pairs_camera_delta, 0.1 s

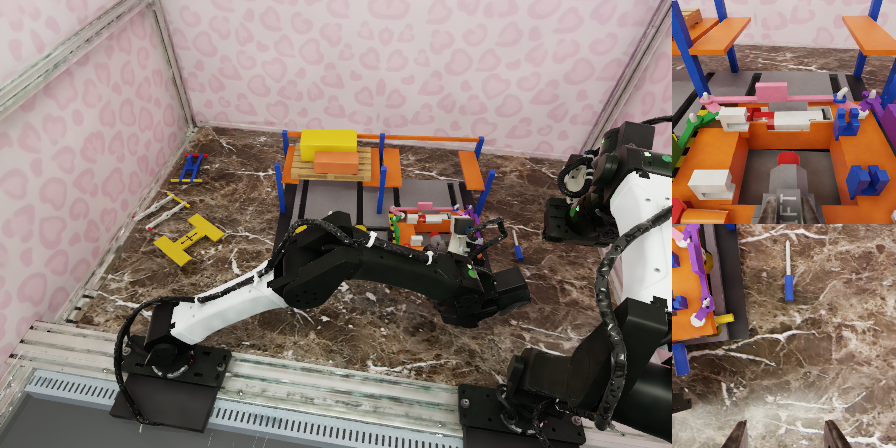R 386 21 711, 7 31 95, 99 11 -11, 42. L 222 47 853, -1 -53 85, 100 2 2, 14. Camera 746, 0 -67 -74

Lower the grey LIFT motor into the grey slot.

R: position x=+0 y=+0 z=+0 rotation rx=+0.0 ry=+0.1 rz=+0.0 grip=+1 | L: position x=+0 y=-12 z=-10 rotation rx=+1.5 ry=+0.4 rz=-1.0 grip=-14
